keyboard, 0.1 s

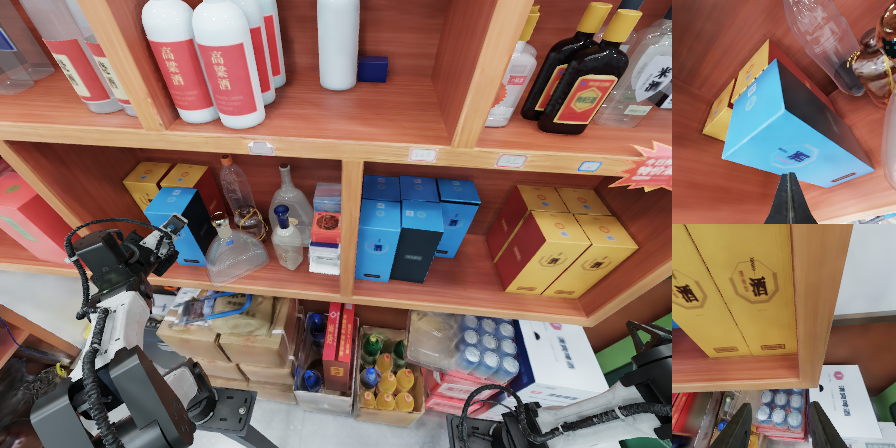R 635 590 253, 5 38 93, 99 11 -10, 41. L -406 521 452, -5 31 95, 69 70 -19, 0. Camera 734, 0 73 68, 100 0 0

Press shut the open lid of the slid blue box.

R> a3 r1 w2 l1
